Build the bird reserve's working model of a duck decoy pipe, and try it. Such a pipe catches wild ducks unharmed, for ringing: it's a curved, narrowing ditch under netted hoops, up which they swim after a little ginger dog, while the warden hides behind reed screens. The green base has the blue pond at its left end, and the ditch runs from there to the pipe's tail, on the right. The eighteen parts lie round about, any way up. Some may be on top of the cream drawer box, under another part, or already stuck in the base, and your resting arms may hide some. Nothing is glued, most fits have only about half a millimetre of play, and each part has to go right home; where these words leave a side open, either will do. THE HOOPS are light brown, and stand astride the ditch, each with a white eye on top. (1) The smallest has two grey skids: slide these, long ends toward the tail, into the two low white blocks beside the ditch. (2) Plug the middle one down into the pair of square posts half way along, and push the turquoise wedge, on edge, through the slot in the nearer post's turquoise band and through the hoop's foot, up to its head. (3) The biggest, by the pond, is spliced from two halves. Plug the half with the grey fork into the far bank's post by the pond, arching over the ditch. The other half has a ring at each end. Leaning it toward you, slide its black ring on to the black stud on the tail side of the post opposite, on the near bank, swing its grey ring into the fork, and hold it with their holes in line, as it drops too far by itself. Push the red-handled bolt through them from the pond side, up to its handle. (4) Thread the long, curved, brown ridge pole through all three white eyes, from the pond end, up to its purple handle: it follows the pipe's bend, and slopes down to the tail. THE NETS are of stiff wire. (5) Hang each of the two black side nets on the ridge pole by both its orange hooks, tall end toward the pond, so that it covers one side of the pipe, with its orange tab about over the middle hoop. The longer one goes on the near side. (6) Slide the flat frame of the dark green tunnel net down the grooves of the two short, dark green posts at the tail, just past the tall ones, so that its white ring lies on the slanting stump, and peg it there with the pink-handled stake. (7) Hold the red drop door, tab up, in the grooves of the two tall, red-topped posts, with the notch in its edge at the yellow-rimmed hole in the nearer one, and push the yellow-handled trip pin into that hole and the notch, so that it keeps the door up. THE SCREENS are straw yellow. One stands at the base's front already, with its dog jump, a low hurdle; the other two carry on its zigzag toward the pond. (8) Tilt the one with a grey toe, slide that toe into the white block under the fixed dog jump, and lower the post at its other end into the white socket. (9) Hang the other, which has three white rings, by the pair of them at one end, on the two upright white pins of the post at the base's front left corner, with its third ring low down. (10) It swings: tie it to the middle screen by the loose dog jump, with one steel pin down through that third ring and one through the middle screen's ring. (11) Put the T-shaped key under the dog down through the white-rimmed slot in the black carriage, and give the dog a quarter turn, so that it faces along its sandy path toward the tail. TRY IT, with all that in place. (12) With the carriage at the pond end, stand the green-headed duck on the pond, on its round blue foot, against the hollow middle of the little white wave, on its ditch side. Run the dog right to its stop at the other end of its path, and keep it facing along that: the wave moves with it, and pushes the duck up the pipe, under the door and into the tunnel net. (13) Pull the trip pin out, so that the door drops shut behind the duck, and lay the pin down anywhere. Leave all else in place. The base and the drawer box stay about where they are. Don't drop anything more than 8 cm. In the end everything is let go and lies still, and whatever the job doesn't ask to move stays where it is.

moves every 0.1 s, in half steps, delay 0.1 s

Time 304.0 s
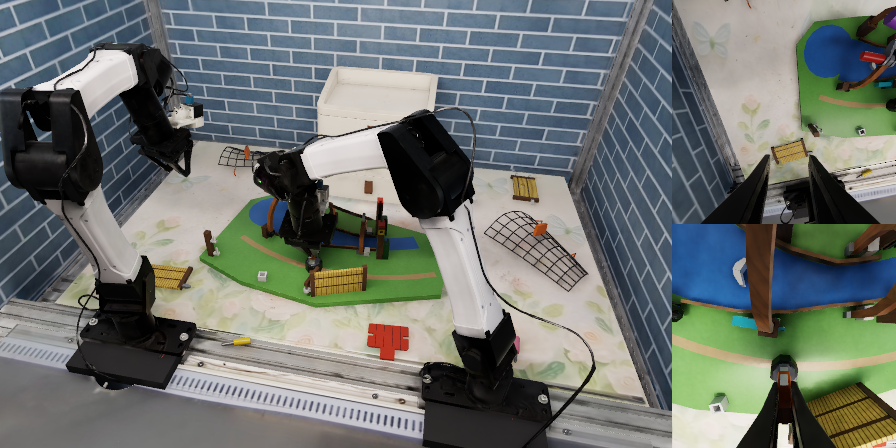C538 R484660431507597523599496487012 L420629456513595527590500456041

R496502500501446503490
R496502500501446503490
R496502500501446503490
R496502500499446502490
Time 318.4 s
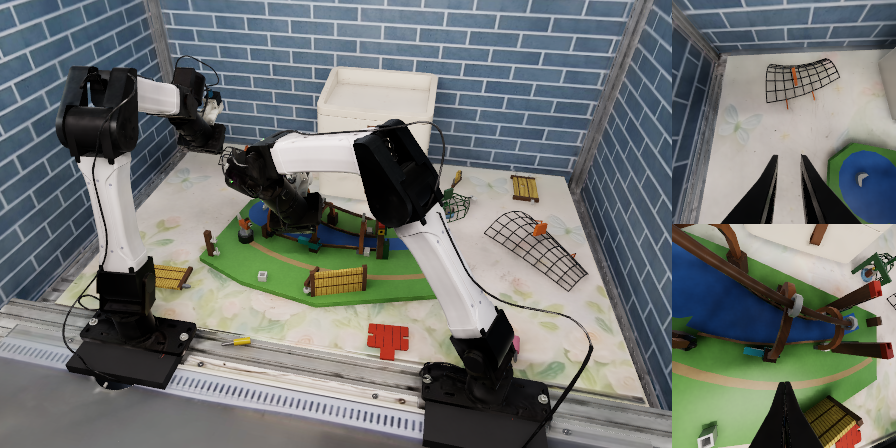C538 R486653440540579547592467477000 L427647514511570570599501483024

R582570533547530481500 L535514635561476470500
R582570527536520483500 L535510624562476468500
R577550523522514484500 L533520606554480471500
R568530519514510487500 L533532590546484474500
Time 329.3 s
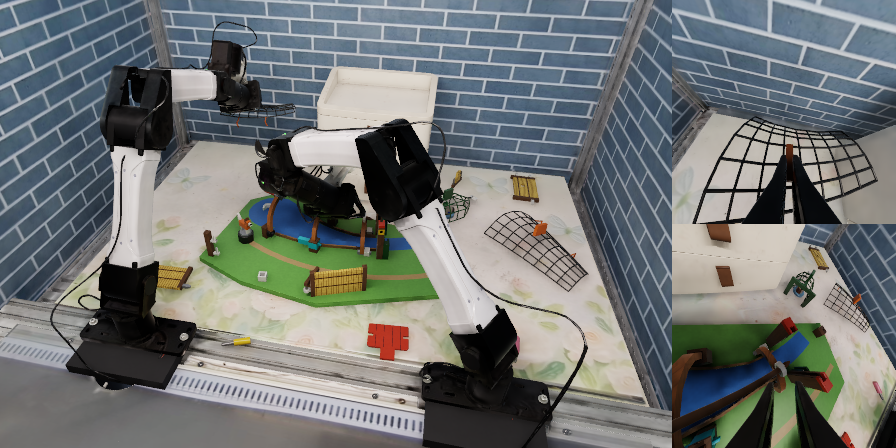C538 R512648451566567534572455447022 L448620538515548586598482493007

R585470515479526524500 L554370406489508495494
R589478517479528528500 L555382399487508494494
R588478518483528530500 L553396399486508496494
R595486517484528532500 L553414392482510497494
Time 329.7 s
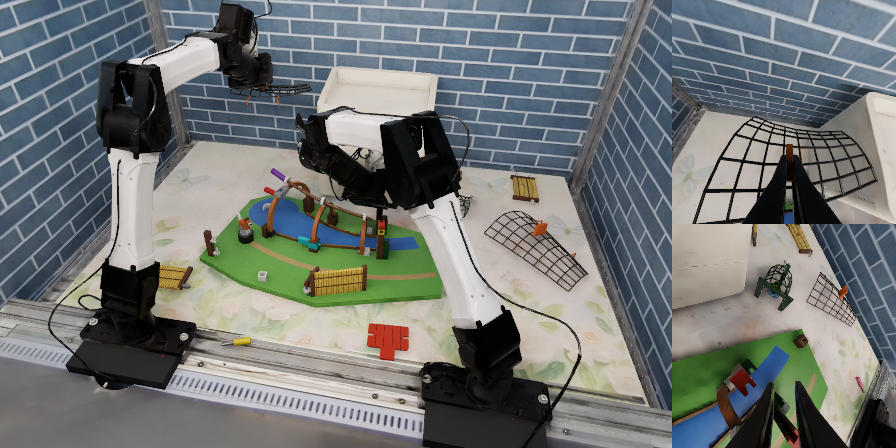C538 R530647457567573514564452440022 L461602526522552583597479488007

R600492515485528535500 L554426386479510498494
R600494511486528537500 L561440378477512499494
R597490512490526539500 L566444372476512500494
R593484507493522541500 L573466372474514504494
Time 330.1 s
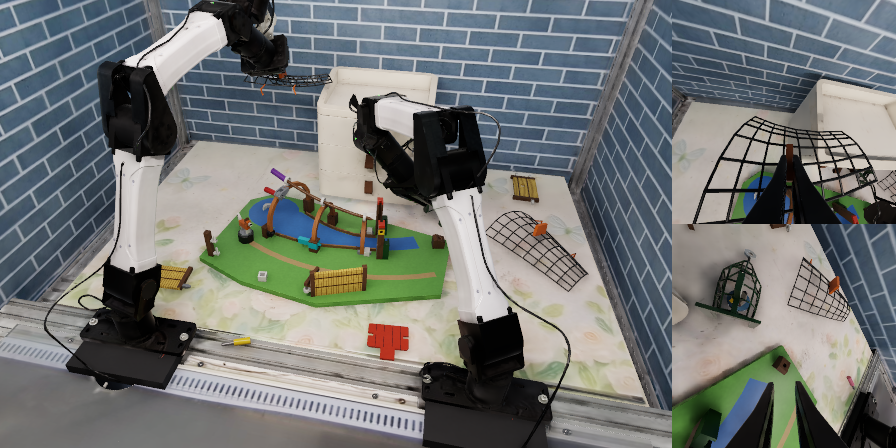C538 R553648460560580494556452432022 L474591510530558576595476481007

R588482503494518543500 L575492378473514508494
R593474497500516546500 L574536395468514514494
R597464496505514548500 L574568410465514520494
R600456495513510549500 L561584424465512524494
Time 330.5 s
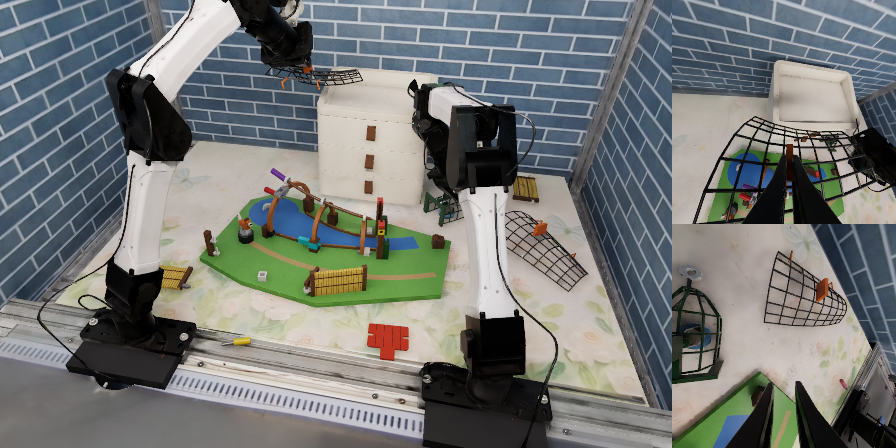C538 R575648460545587480553456427022 L491587491537565566593475472007

R600446502522508549500 L550586430469512526494
R603456510532506542500 L541596435470514533494
R605468519540506539500 L540606437471516537494
R592502520537506529500 L532622466473514536494
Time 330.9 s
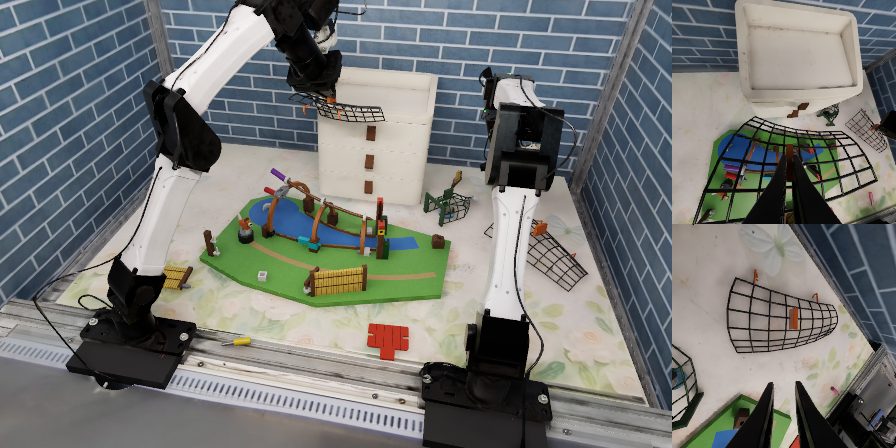C538 R598645456527594480550469419022 L502600481534578553592482466007

R581526524536506522500 L520640489475512537494
R538536523528500516500 L492632503476508535494
R505538519520496515500 L475618507478504530494
R484516528519494511500 L474584509487502520494
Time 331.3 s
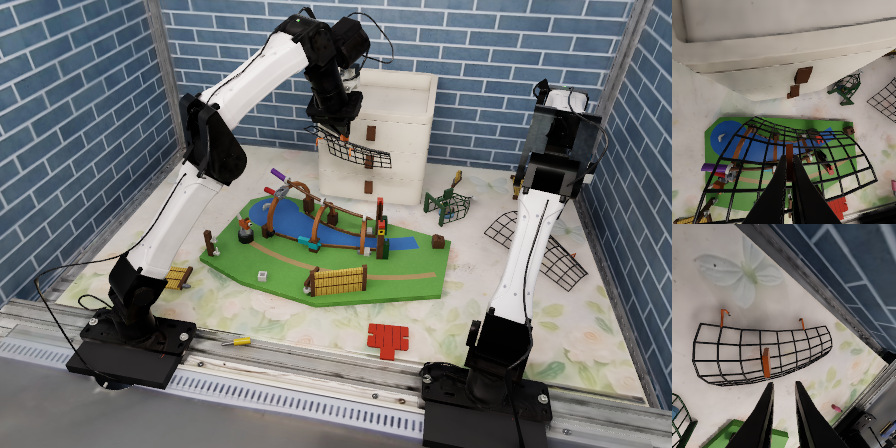C538 R612652453518597483545476414022 L505624476521590537592495462007

R480498535520494509500 L478550510493500510494
R482486536521496507500 L483512510502500501494
R482484531519496506500 L484498506505500498494
R482484531519496506500 L481496503503500499494
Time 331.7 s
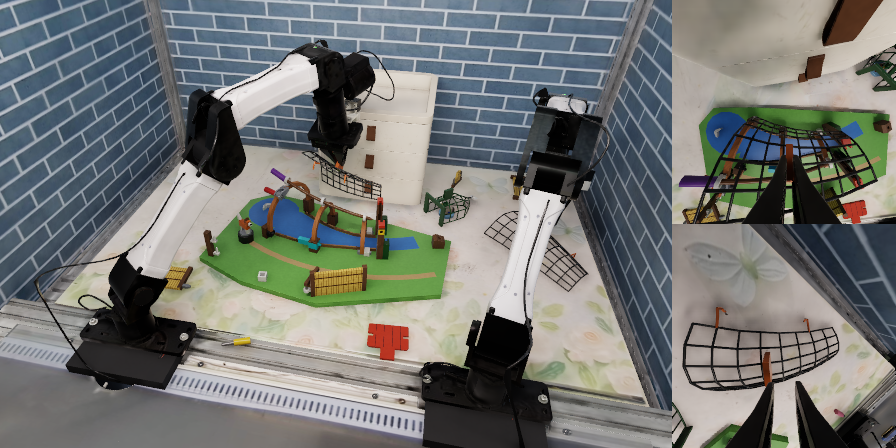C538 R612654453518597484547477414022 L503637476513594531593500462007

R482484531519496506500 L481494503
R484484526515496505500 L481498503503500497494
R487482516512496503500 L480504500
R490484509508498501500 L484504502
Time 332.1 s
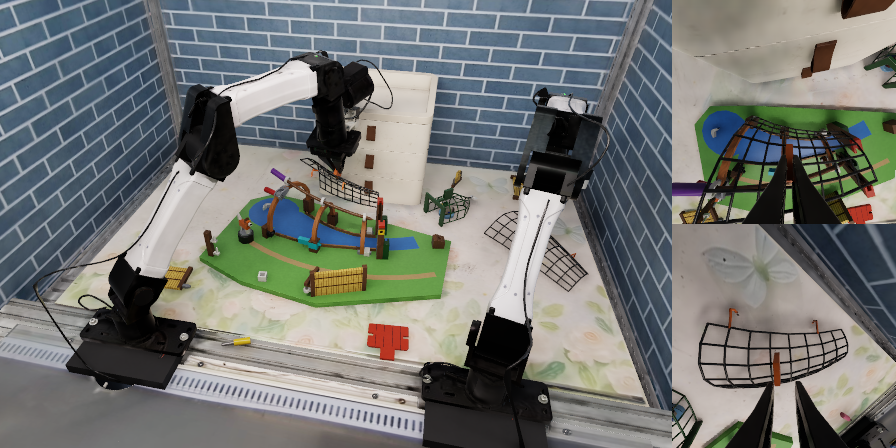C538 R610653456515598490548483414022 L502640476512594531593500463007

R494488504 L487508501
R497496501 L487514499
R501504498 L486522496
R501506498 L480530491498502504494
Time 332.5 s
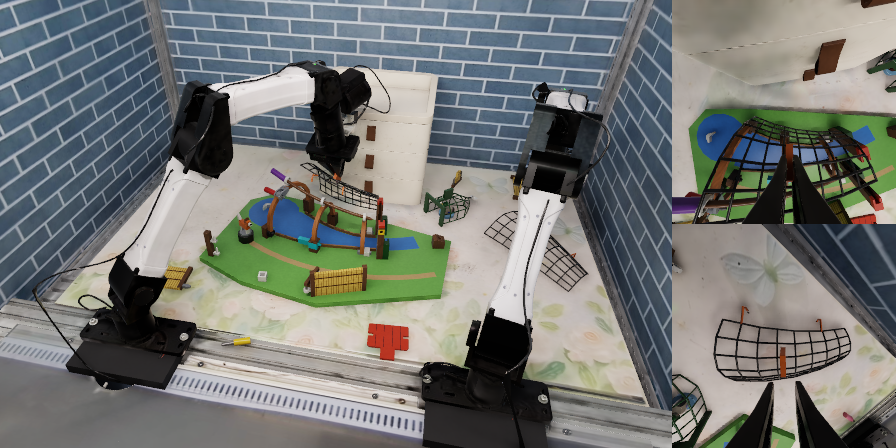C538 R610651457515599493548486414022 L503643477515593534593498463007

R501506498 L474536484494504508494
R501506498 L473528482493504510494
R501504498 L471524481491504511494
R501504498 L469524480490504513494
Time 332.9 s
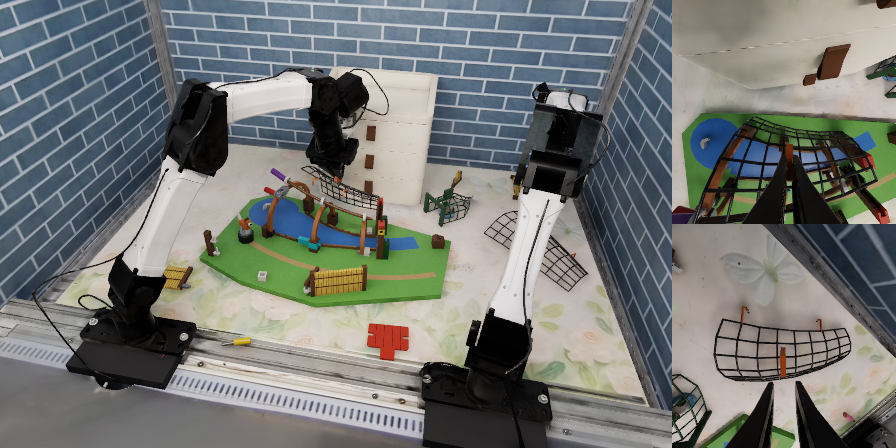C538 R610651457515599493548486414022 L503645479517592536593497464007

R501504498 L468522479490504513494
R501504498 L470522478490504513494
R501504498 L468522478490504513494
R501504498 L472520479490504513494
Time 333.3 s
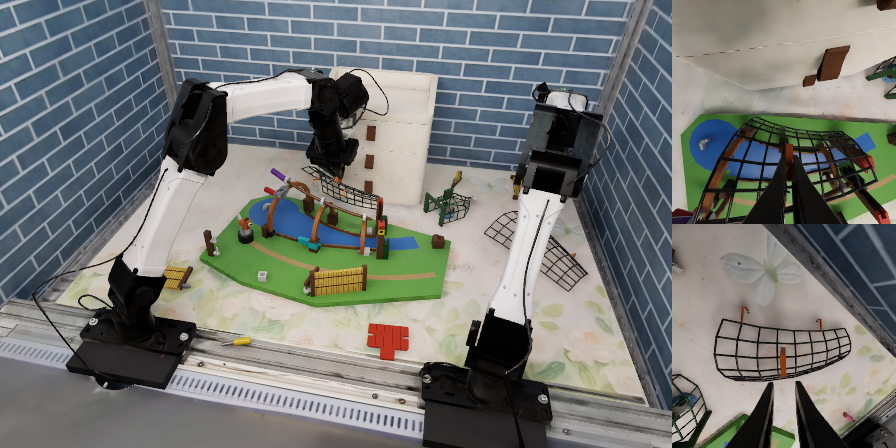C538 R610651457515599493548486414022 L503645479517592536593496464006

R501504498 L472520479490504513494
R501504498 L475520478489504515494
R501504498 L475520478489504515494
R501504498 L475518478489504515494
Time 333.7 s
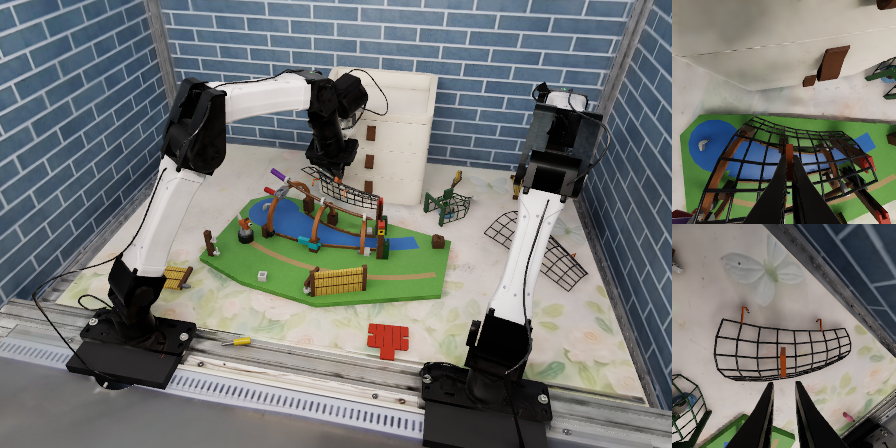C538 R610651457515599493548486414022 L503645479518591536593496464006

R501504498 L475518478489504515494
R501504498 L475518478489504515494
R501504498 L475518478489504515494
L475518478489504515494
L475518478489504515494
L475518478490504513494
L475518478490504513494
L475518478489504515494
L476518479490504513494
L478518480490504513494
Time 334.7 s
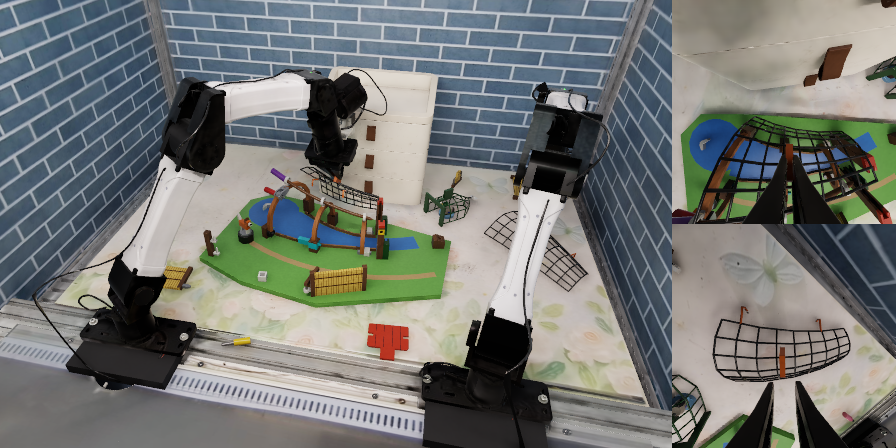C538 R610651457515598492548486414022 L502645479518592536593496464006

L478518480490504513494
L478518480490504513494
L478518480490504513494
L483510488492502509494
L489502495496502505494
L488496497
L490494498497502503494
L482492497495502507494
L476494496494504508494
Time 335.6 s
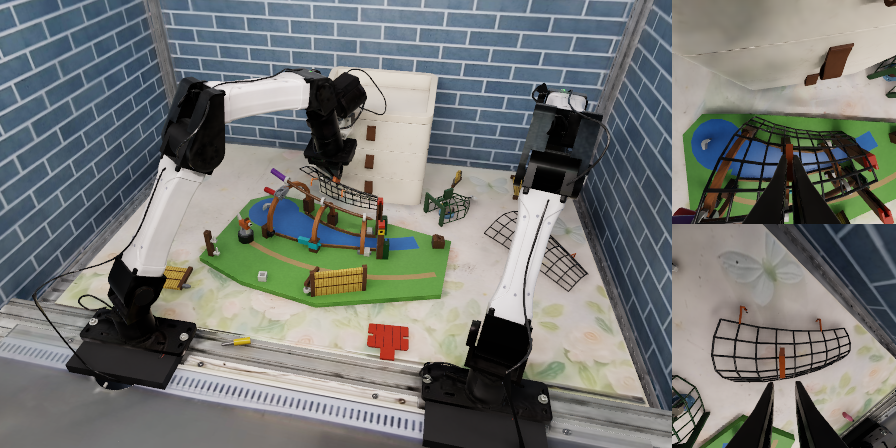C538 R610652456515598492548485414022 L501645478517592535593497463006

L481498494494502508494
L507492509
L514494513505494493494
L516498509505494493494
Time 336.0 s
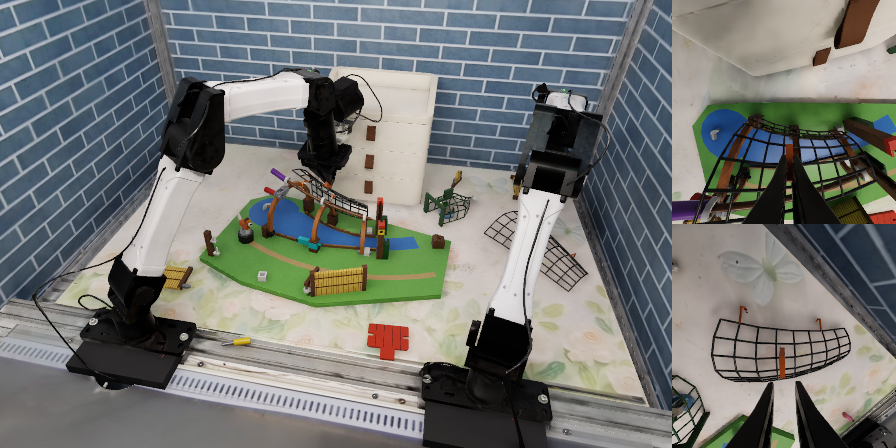C538 R610652456515598492548485414022 L497647475511595530591502458006

L514500508504492495494
L513504506504492495494
L512506503503492497494
L512508503502492496494
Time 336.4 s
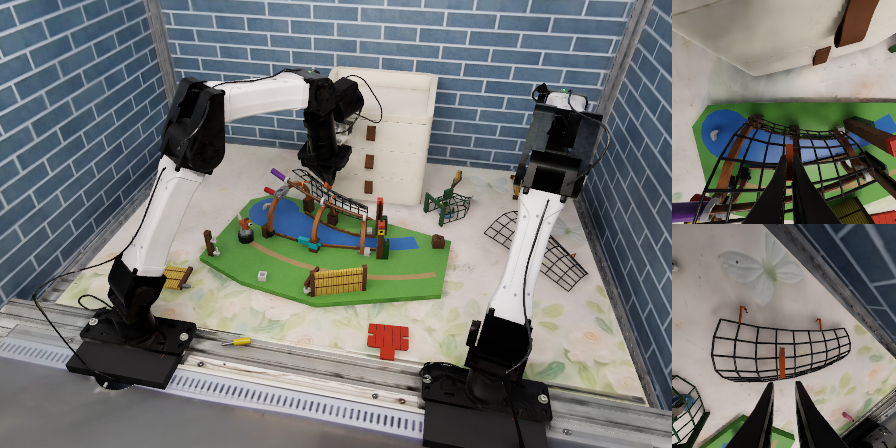C538 R610652456515598492548485414022 L497647475511595530591502458007

L511508505502492496494
L511508505502492496494
L511508505502492496494
L511508505502492496494
L511508505502492496494
L511508505502492496494
L511508505502492496494
L511508505502492496494
L511508505502492496494
L509506504502494496494
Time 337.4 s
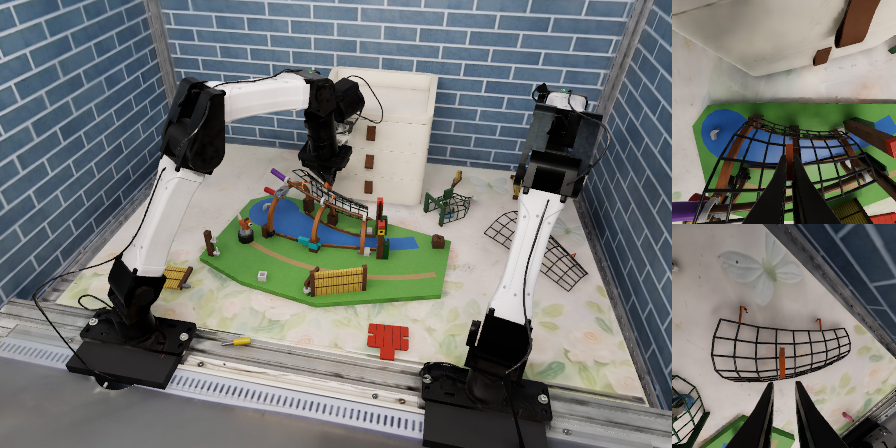C538 R610652456515598492548485414022 L498648475511595530592503460007

L509504504
L507496505
L505490504
L505490504
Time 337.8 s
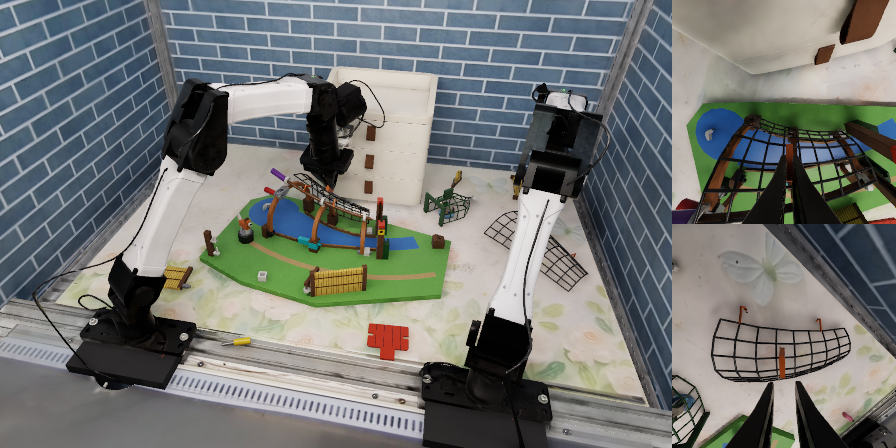C538 R610652456515598492548485414022 L498649475510595530592503461007

L503490503
L503490503
L503490503
L503490503
L501492503
L501492503
L501492503
L501492503
L502492501
L502492501
L502492501
L506496502
L509500504502498496494
L511504505502498494494
L512510507502498494494
L510514507502498494494
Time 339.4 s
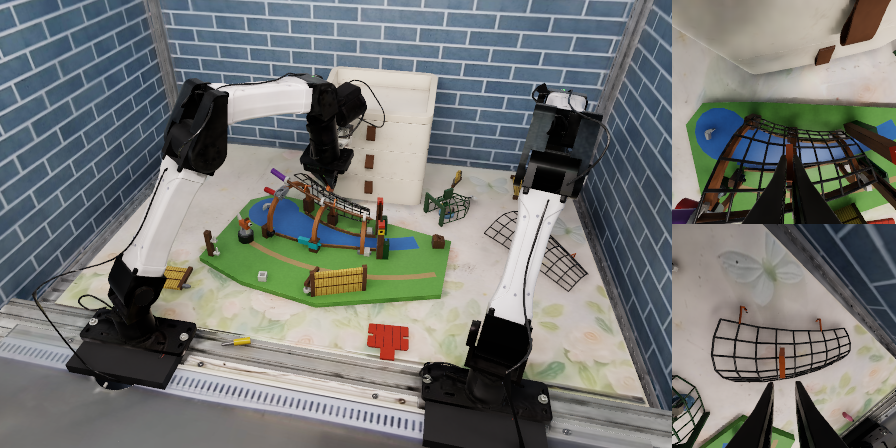C538 R610652456515598492548485414022 L498649475510595530592502462007

L510520507
L509522508
L508520512
L508514512
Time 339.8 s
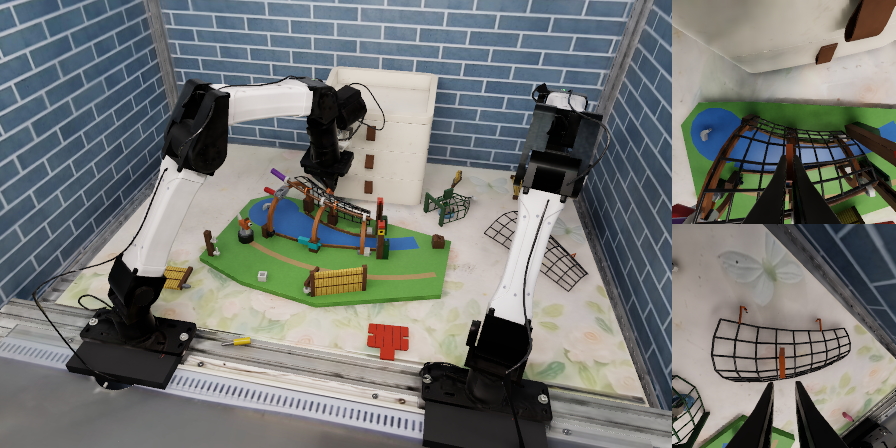C538 R610652456515598492548485414022 L498651475510595530593502462007

L509512510
L509512508
L510512507
L510512507
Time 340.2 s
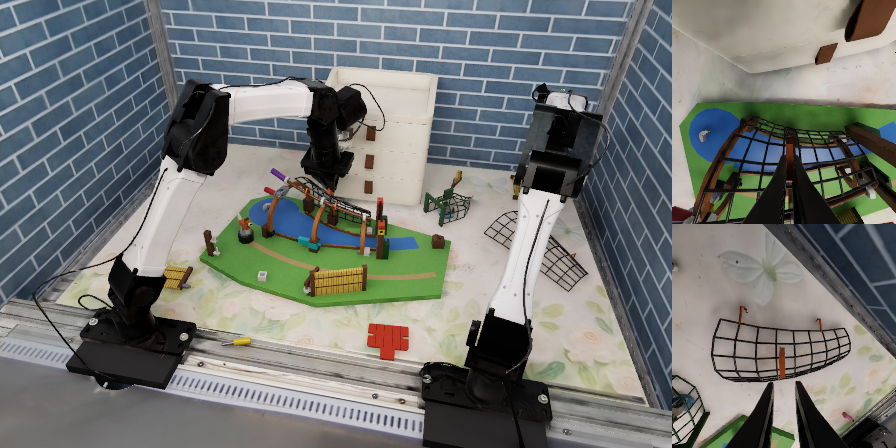C538 R610652456515598492548485414022 L499652475511595530593501462007

L508508506
L508502508
L505502504
hold
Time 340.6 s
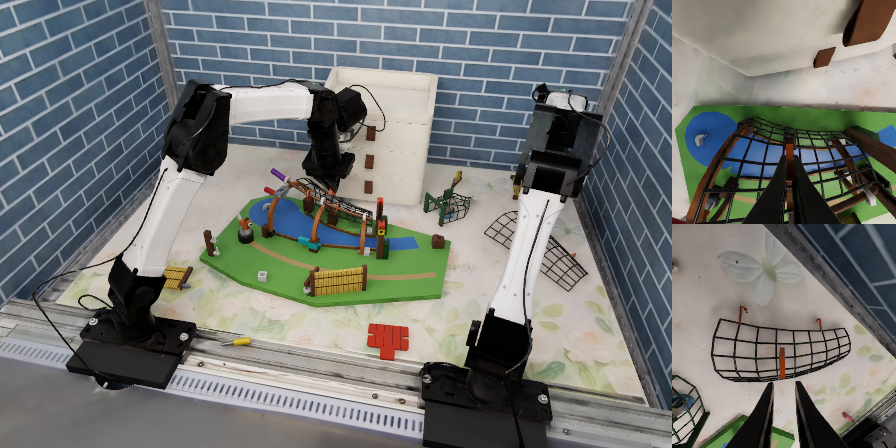C538 R610652456515598492548485414022 L500652476512594531593500462007

hold
L498504499
L498504499
L498504499
L498504499
L498504499
hold
L498504499
L498504499
L499504497
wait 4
L500504500
L500508500
L500508500
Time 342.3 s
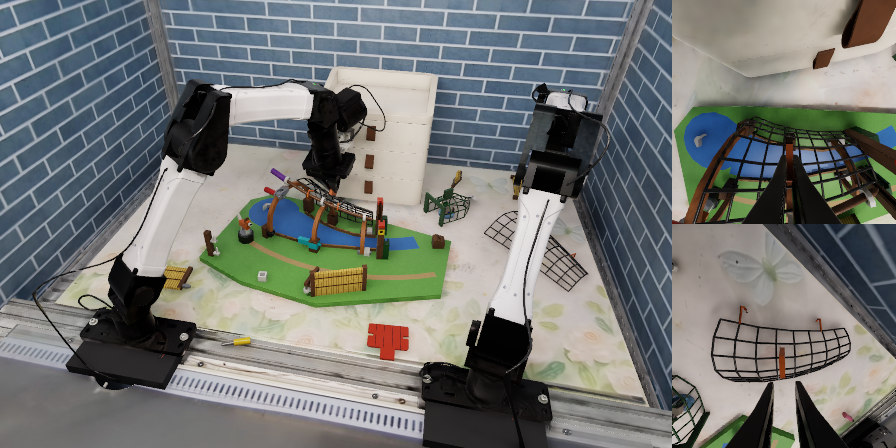C538 R610652456515598492548485414022 L500653476512594531593500462007

L499506502
L503500503
L503500503
L504500502
L504500502
hold
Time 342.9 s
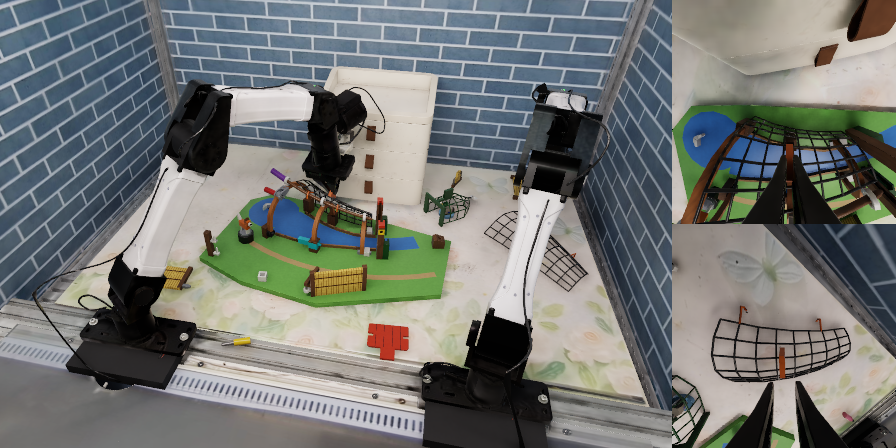C538 R610652456515598492548485414022 L500654476512594531593501462007

hold
hold
hold
hold
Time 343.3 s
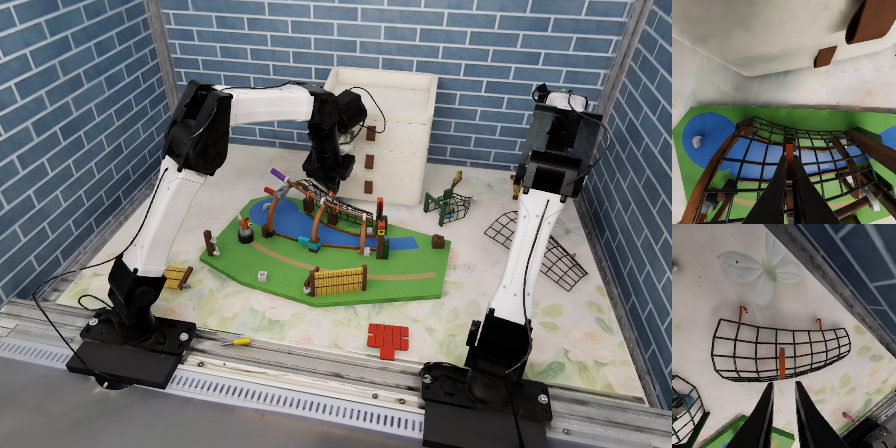C538 R610652457515598492548485414022 L500654476512594531593500462007

hold
R503512503
R506524507503500499500
R506524507
R507530505
R508526506
R507526503
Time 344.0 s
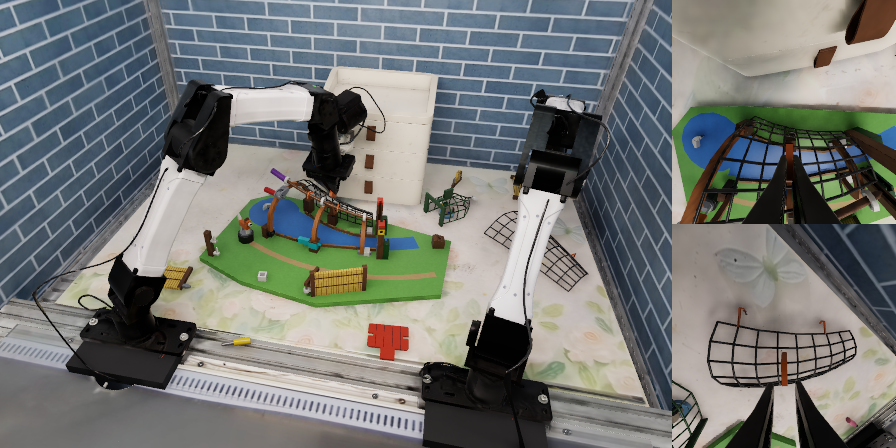C538 R610655457516598492548486414022 L500654476512594531593500462007

R506520502
R506520501498500499500
R505520498
R505522493496500500500
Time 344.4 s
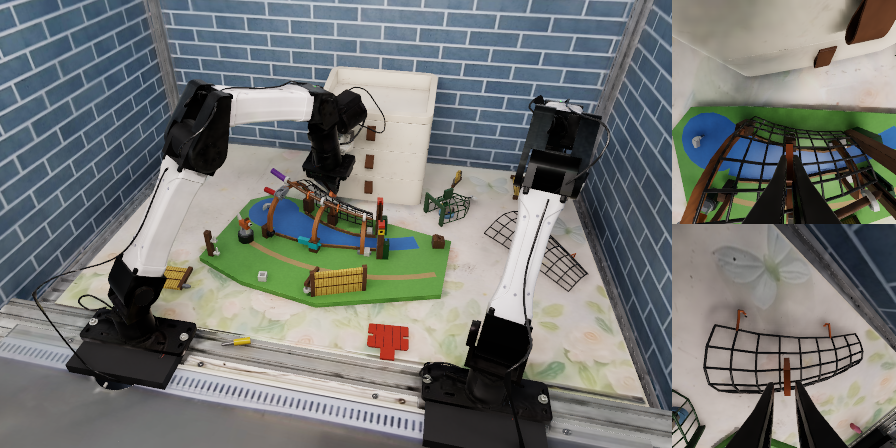C538 R610658457516598493548486414022 L500654476512594531593500462007

R503524493
R506518496
R506512496
R506508496
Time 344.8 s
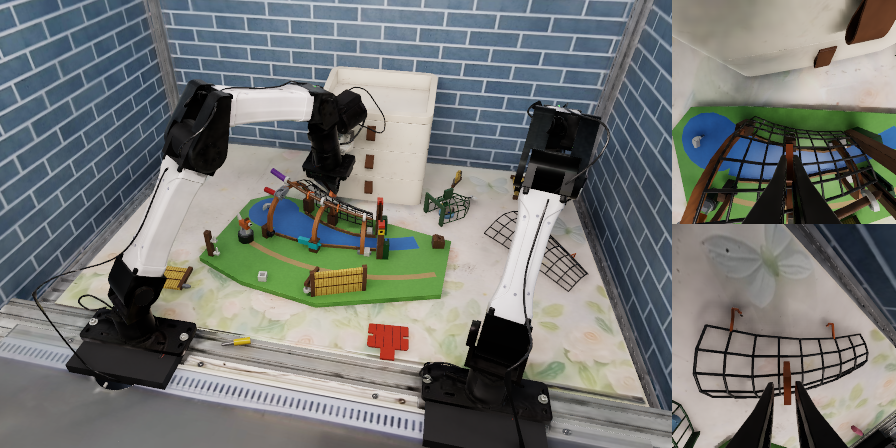C538 R610660457515598492548485414022 L500654476512594531593500462007

R506506496
R506506496
R506502496
R505504498
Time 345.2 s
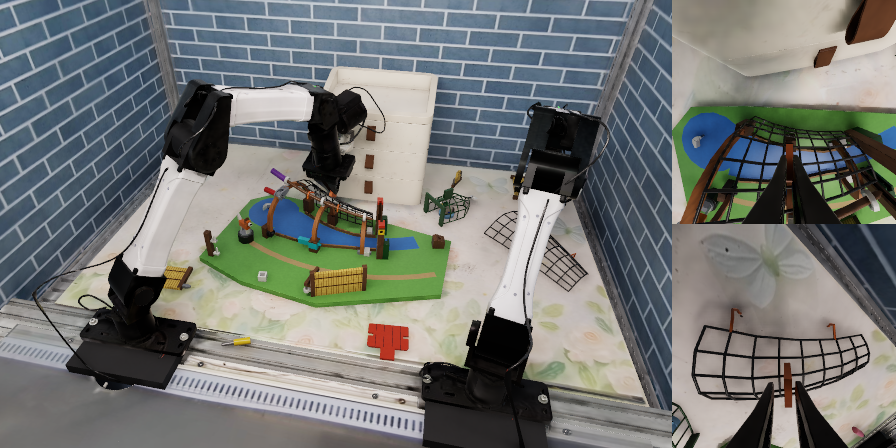C538 R610660457516598492548485414022 L500654476512594531593500462007

R503502497
hold
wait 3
R500502500499500502479
R500502500499500502479
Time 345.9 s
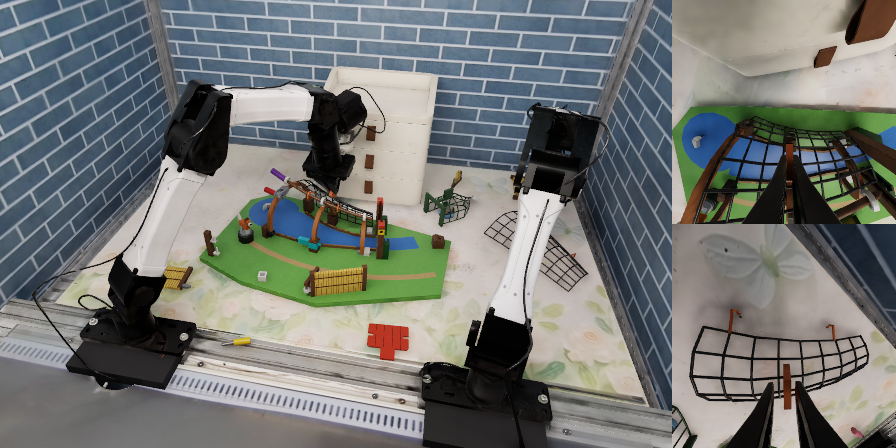C538 R610661457516598491549484414009 L500654476512594531593500462007

R500500500499500502492
R498502499499500502494
R497502501499500502494
R497502501499500502494
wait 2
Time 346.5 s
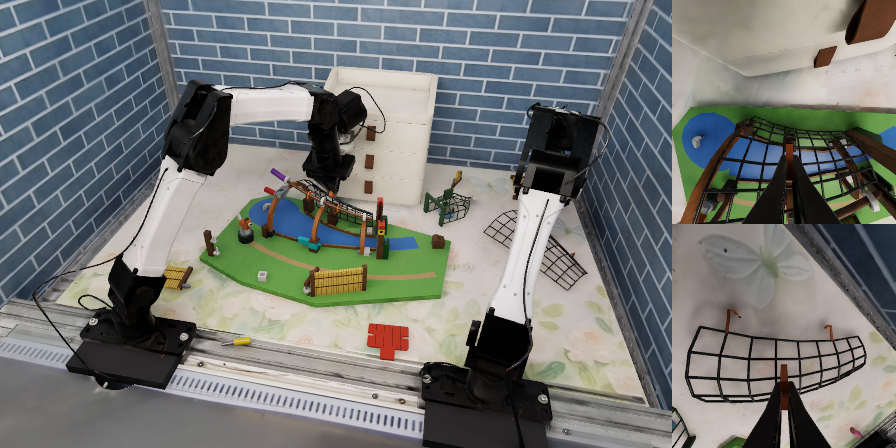C538 R610661457516598491549484414007 L500654476512594531593500462007

hold
hold
R495486491497500503494 L499500502500500500514
R490470483493500506494 L500498500500500500509
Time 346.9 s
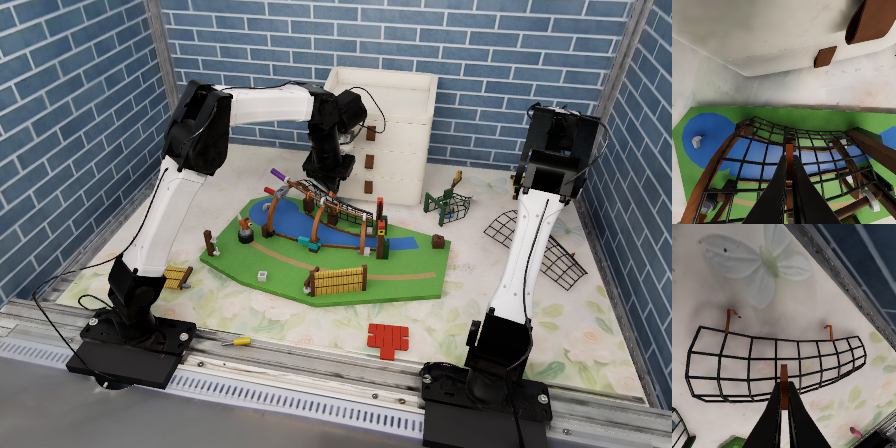C538 R610661457516598490549483415007 L500654476512594531593500462008

R491442481491500505495 L497486492497500501507
R493414482494500504495 L492476483497500503500
R497414486 L490472483
R506394485503498497495 L487446486497502501500
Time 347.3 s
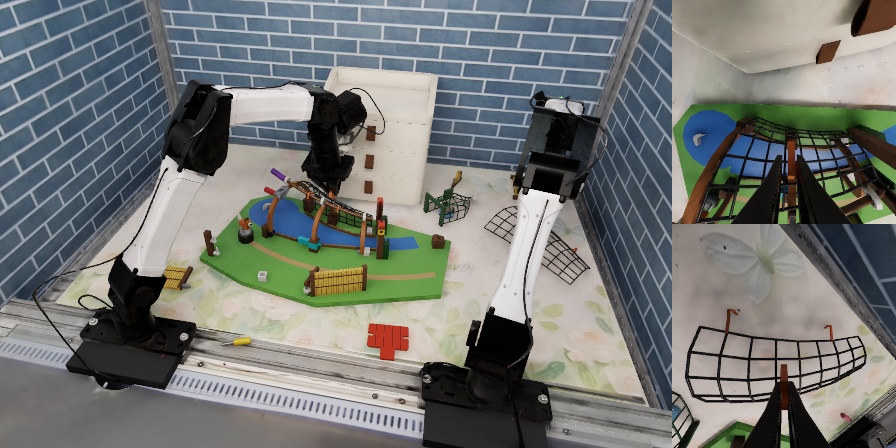C538 R610653456514598488550482415007 L498654474510595529593502462016

R517376481509496495495 L484418487501504498500
R520364489516496487495 L467406496502506496500
R517366492522496484495 L446408503502506494500
R508374491522494479495 L430410505502506494500
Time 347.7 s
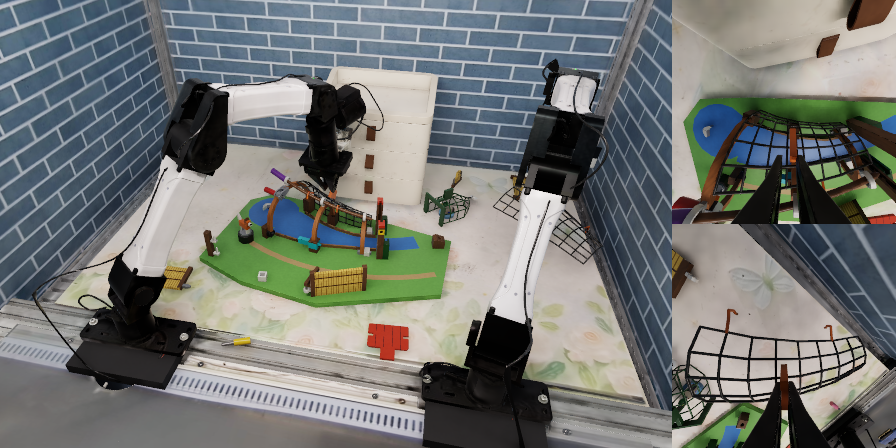C538 R612639456516598492550485415007 L496649473509596527592502460016

R506390492522494479495 L440422509505504493500
R489384504526494474495 L432434506503504497500
R469384515529492473495 L426446500501506498500
R452386525532490472495 L413450499
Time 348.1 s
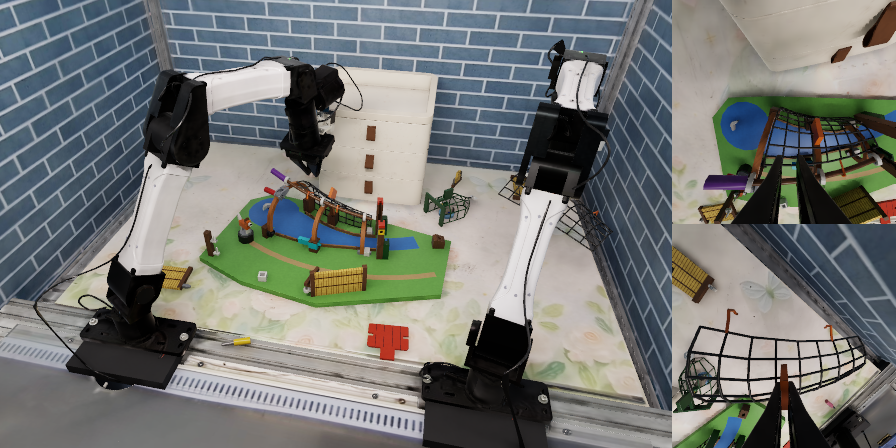C538 R612631456521598498552487415007 L487642476510595528592502460016

R458404521527492477495 L428452501
R456412522527494477495 L431448498504504495500
R452420521527496477495 L435450494504506495500
R441420525529496478495 L426452490502508496500
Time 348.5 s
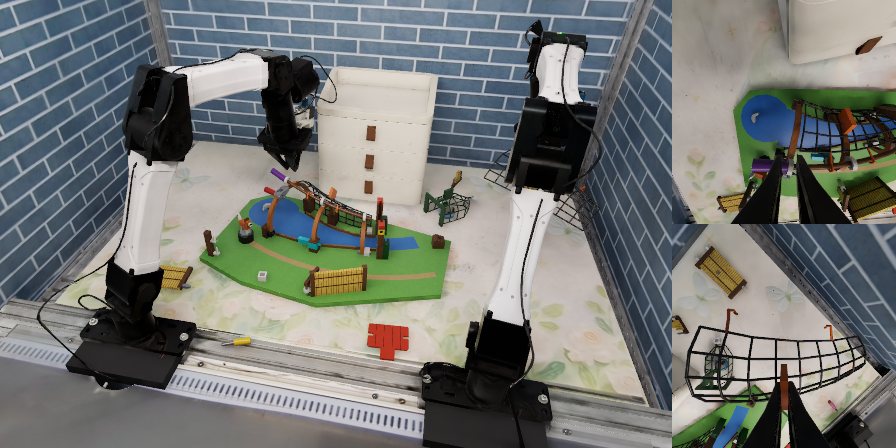C538 R602622460529595508558489419007 L474639477509596526592502460016

R452424521528496480495 L441454494504506495500
R449420522530496480495 L434454491504506495500
R448422519530498480495 L429456482503508497500
R438420521532498481495 L416456477502508496500
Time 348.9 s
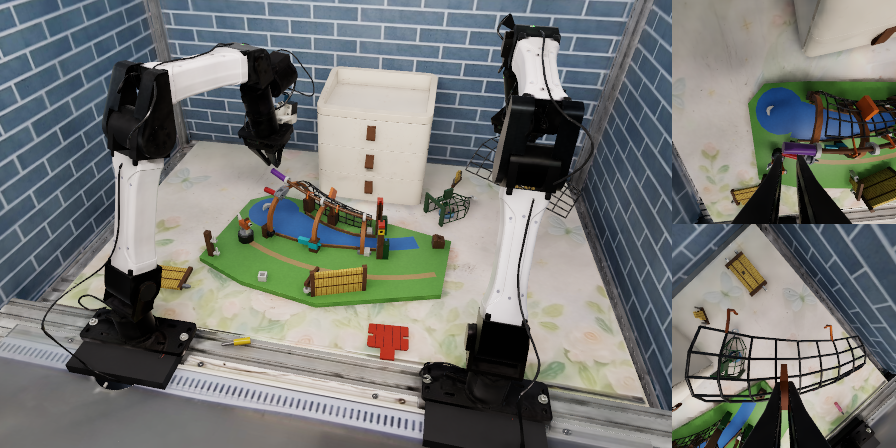C538 R592617464533593516563490423007 L464636476509596525591502459016

R452428516529498484495 L434456482504506495500
R449428513531498485495 L433460478504506495500
R450428509531498485495 L435464470504508495500
R439426511531498483495 L422466464502510494500
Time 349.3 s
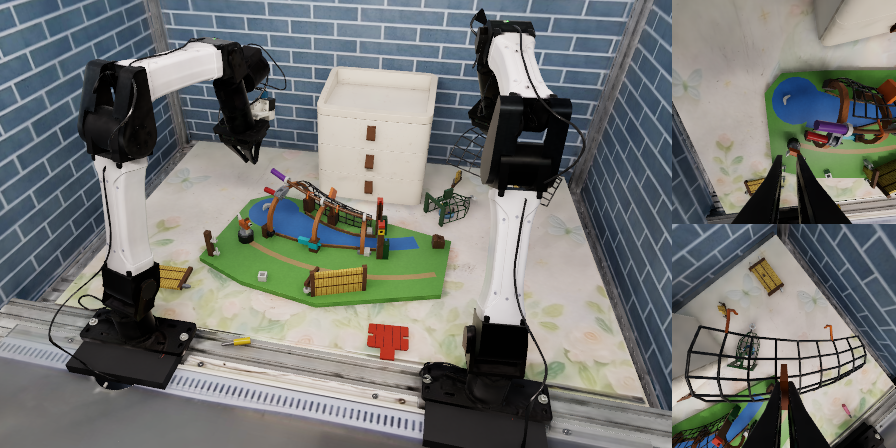C538 R582615467536591522567491427007 L453634475509596525591502458016

R448426510531498485495 L434464471504508495500
R444428508532498486495 L436464468504508495500
R446428505532498486495 L437470460504510495500
R437426503532496486495 L426476448502510494500
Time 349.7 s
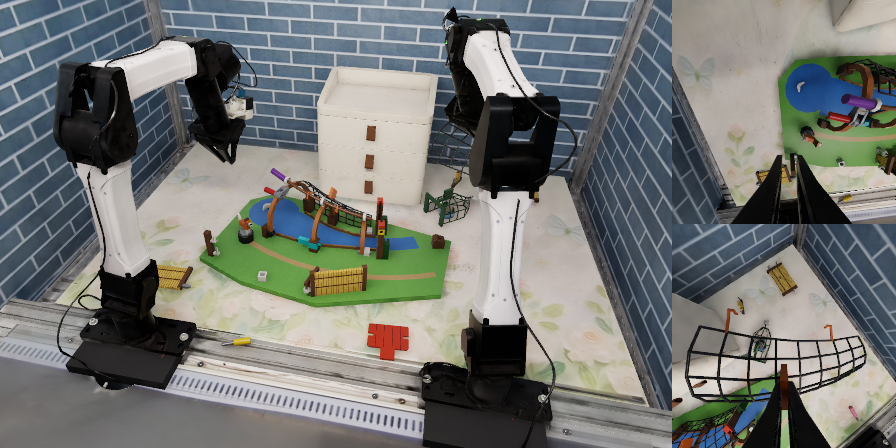C538 R569612468539587529572491431007 L440632471511596525590501457016

R448426504532498488495 L438474458504508495500
R445428500533498490495 L446474455506506496500
R444428498533498490495 L451480453507506494500
R434426497535496489495 L442486442504504495500
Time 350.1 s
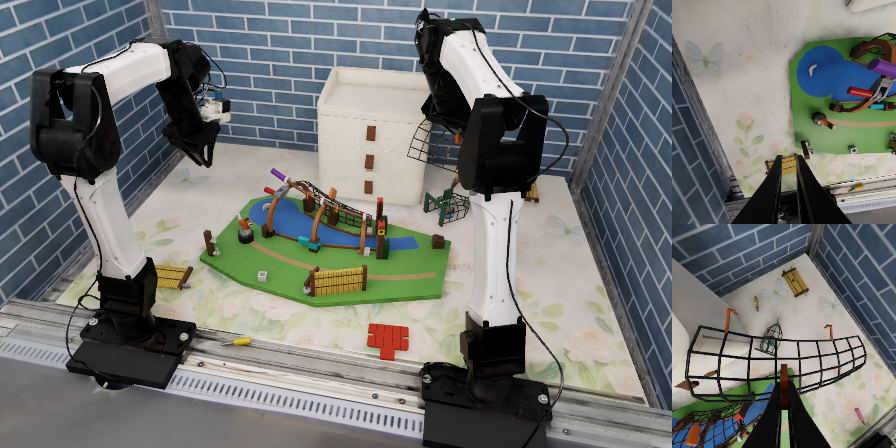C538 R558609469541584536576491436007 L429631464511596525590501456016

R448430495532498492495 L455482459504504495500
R447432492532498492495 L470480468506504496500
R448434490534500493495 L483484473505504493500
R438432488534498491495 L481488468504500495500
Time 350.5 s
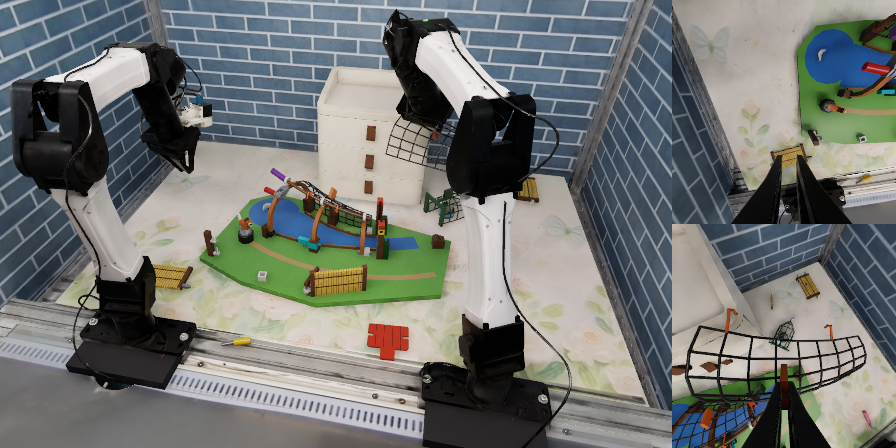C538 R547608469541580543580490441007 L422630460511596525590501457016

R450434489533500495495 L485484474506500496500
R449434487533500495495 L495482481506502496500
R450436485535500495495 L501484487504502495500
R438436482535498495495 L502486490504502495500
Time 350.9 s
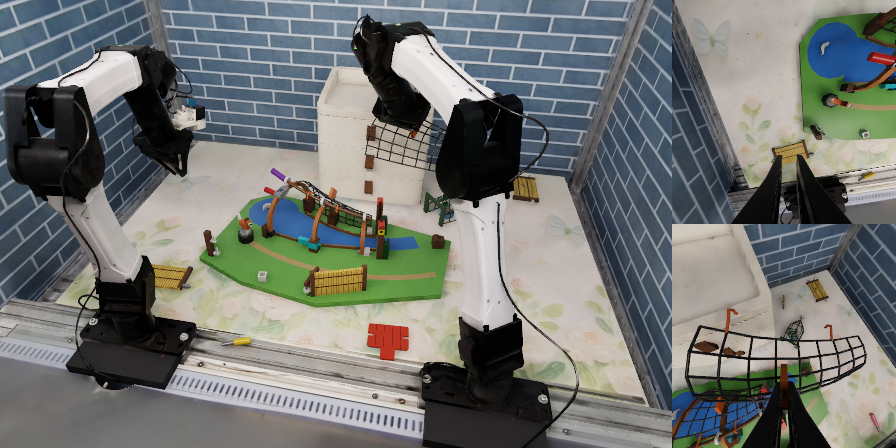C538 R534606468542576550583490446007 L420630458511596526590501457016

R451440483531498498495 L502488490
R449440482533498499495 L502488490
R450444480533500499495 L501488492
R440446476533500499495 L502490494
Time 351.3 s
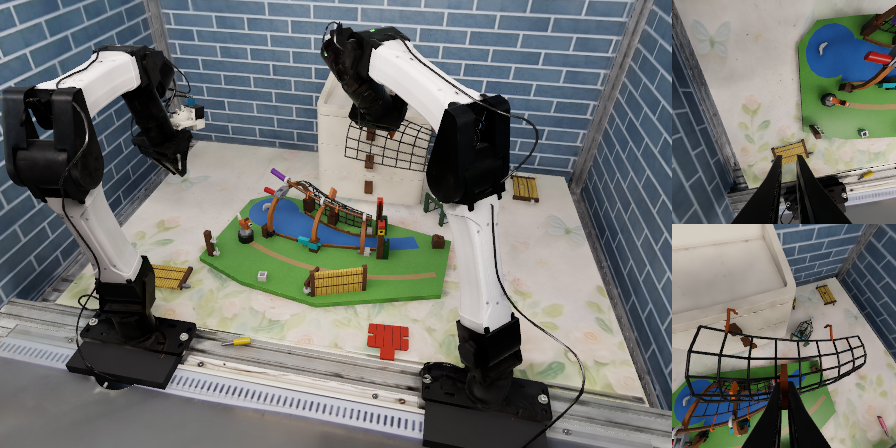C538 R523606465541571557587489451007 L420629457512595527590501457016

R452444479532500503495 L502496496
R450452479532500503495
R450460479532502503495
R440466472532500503495
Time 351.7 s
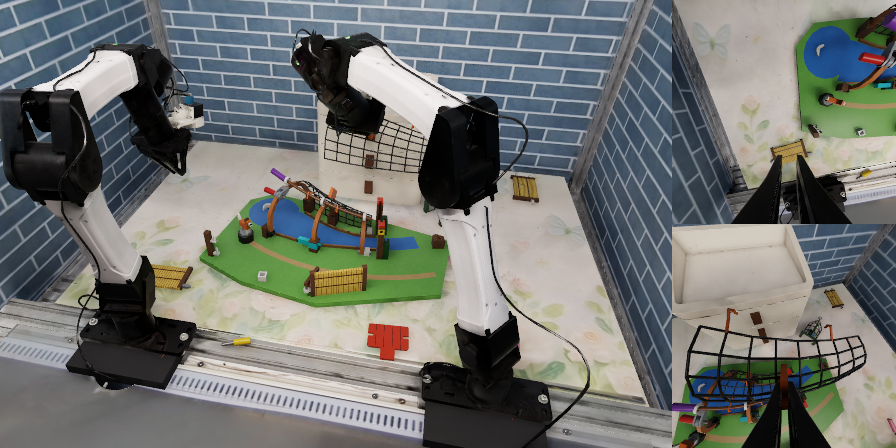C538 R512605461539567563589490456007 L420629456513595528590500456016

R451464477529500504495
R451476477528500506495
R452484479527502507495
R441492475527502507495
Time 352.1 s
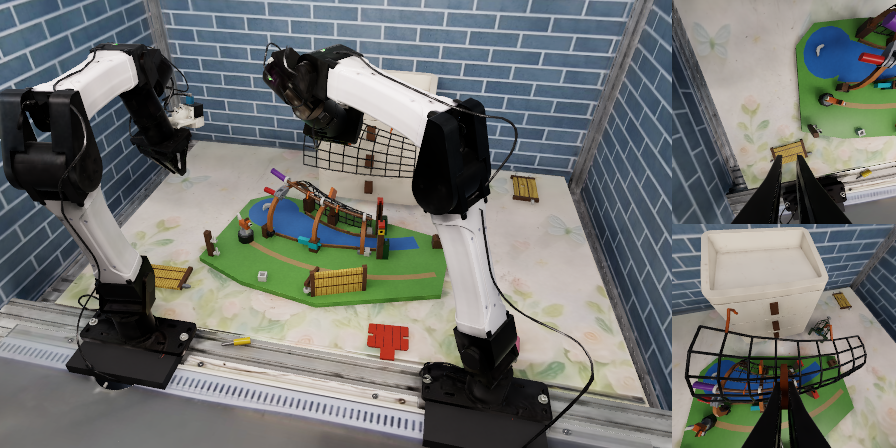C538 R502606456536563568591491460007 L420629456513595528590500456016

R450482479526502509495
R450498480525502509495
R455514483523504508495
R450526480523504508495
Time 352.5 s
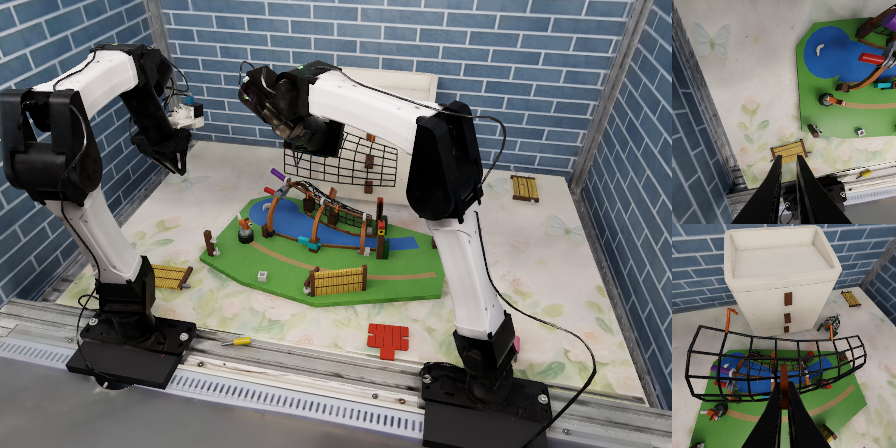C538 R492610451533560573593494463007 L420629456513595528590500456016

R457518484520504509495
R463524484520504509495
R472530488518504508495
R475536487517504505495
